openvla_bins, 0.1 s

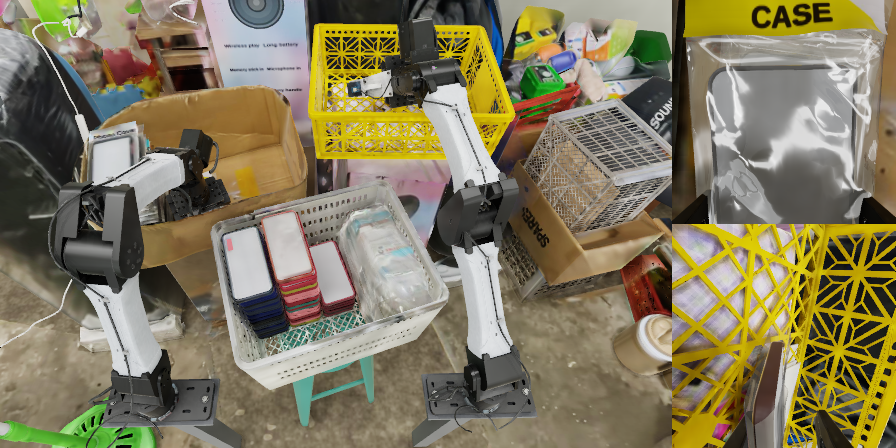R 121 -323 910, -19 -30 93, -15 -93 -33, 38. L -325 -37 985, -14 31 94, 89 -37 26, 83. Camera 1528, 0 -57 -82

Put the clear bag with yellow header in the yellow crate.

129 129 118 128 128 128 106 130 121 121 127 129 129 196
